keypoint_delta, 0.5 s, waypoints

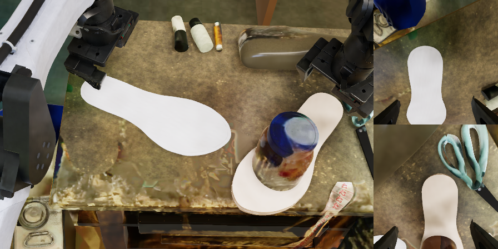R 284 637 452, 2 98 17, 77 9 -64, 91. L -96 635 499, 5 99 12, 39 -13 91, 91. Camera 723, 5 86 51, 100 -6 0

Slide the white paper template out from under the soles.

done
